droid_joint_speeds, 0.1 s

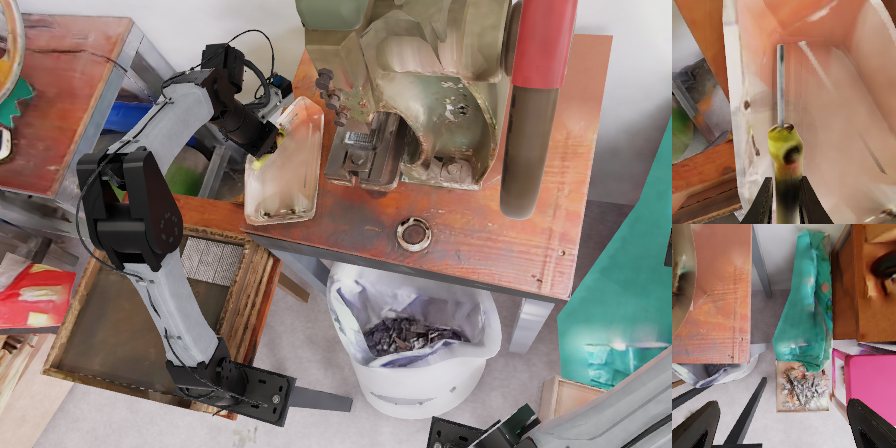R joints -41 90 110 -88 -17 -36, 276 -391 320, 46 -2 -89, -2 -100 1, 92. L joints 9 124 95 -53 4 34, 442 281 51, 16 -4 -99, -42 -91 -3, 19. Camera 43 -188 870, 29 32 -90, 25 -93 -25

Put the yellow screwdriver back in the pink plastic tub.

[0.00, 0.00, 0.00, 0.00, 0.00, 0.00, 0.00, -0.01, 0.08, 0.02, 0.00, -0.01, 0.02, 1.00]
